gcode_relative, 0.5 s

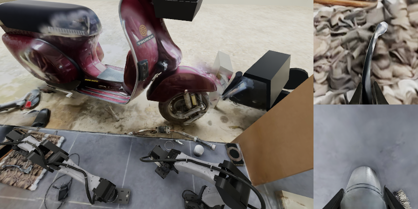R 143 -25 316, 11 14 -98, 84 -54 2, 56. L 196 846 298, 11 55 -83, 98 -19 0, 15. Camera -101 -3 1146, 68 5 -74, 8 -100 1

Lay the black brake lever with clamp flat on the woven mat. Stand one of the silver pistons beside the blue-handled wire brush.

T1 G91 G1 X0.1 Y-0.3 Z-0.1 A0.0 B0.0 C0.0 S14.8
T2 G91 G1 X-0.2 Y-1.2 Z-8.6 A-0.6 B0.3 C0.0 S0.0
